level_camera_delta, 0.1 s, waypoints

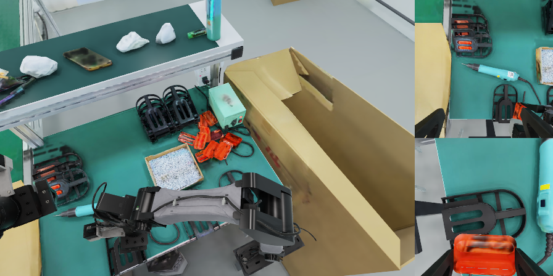R -229 721 122, -42 90 -11, -22 1 98, 68. L -388 522 152, -18 89 43, 91 -1 41, 91. Camera 818, -1 85 52, 100 1 0

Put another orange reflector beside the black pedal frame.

R485518467500479500459 L500501499499501499501
